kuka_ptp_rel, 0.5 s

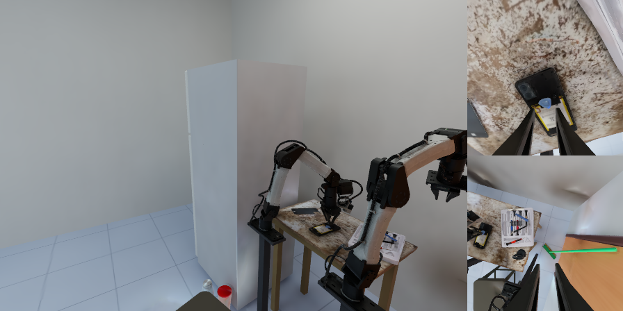R joints -19 100 125 -93 -15 -33, 347 -302 314, 42 13 -90, 29 -96 0, 23. L joints -26 103 68 -51 0 1, 297 85 44, 6 -3 -100, -45 -89 0, 30. Camera -649 -558 648, 49 84 -24, 86 -51 0

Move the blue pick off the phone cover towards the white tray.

L: PTP_REL {A1 -0.03, A2 3.46, A3 -0.26, A4 0.38, A5 0.15, A6 -0.04}
L: GRIP(31.6)
